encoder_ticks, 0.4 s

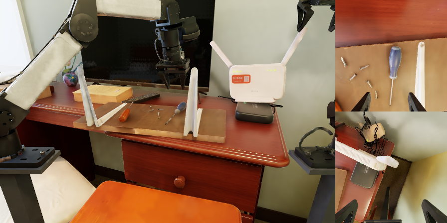R joints -12 78 97 -84 -5 -11, 278 -447 310, 45 0 -89, -1 -100 0, 95. L joints -56 137 134 -76 -6 -37, 299 -10 123, 19 -11 -98, -32 -95 4, 53. Camera -408 1 289, 94 2 -35, 2 -100 -1
1906,2931,3156,1098,1987,1923,95,1413,3602,3575,1181,1983,1623,53

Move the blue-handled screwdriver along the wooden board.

1906,2931,3156,1098,1987,1923,95,1406,3648,3516,1333,1933,1676,54
